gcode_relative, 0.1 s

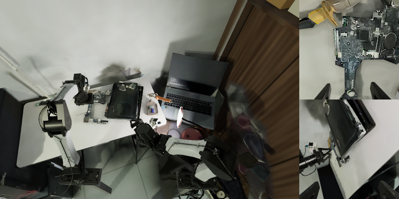R 239 33 121, 64 57 -52, -38 -35 -86, 91. L 426 361 60, 19 3 -98, 10 -100 -1, 60. Camera -143 -48 948, 57 1 -82, 3 -100 1

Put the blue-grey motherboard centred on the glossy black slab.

T1 G91 G1 X0.0 Y0.0 Z0.0 A0.0 B0.0 C0.0 S90.5
T2 G91 G1 X-0.7 Y-0.3 Z-8.5 A0.0 B0.2 C0.1 S59.6
